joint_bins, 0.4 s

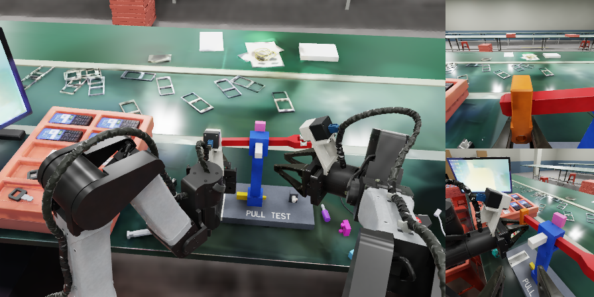R joints -14 64 36 -4 -71 -31, 290 -107 237, 49 86 -17, 87 -50 0, 37. L joints -38 99 27 70 -38 -1, 381 36 169, 100 1 -2, 1 -100 0, 18. Camera -262 -45 730, 76 8 -64, 10 -99 0

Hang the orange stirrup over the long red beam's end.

128 128 128 128 128 128 102 127 128 128 128 126 128 93
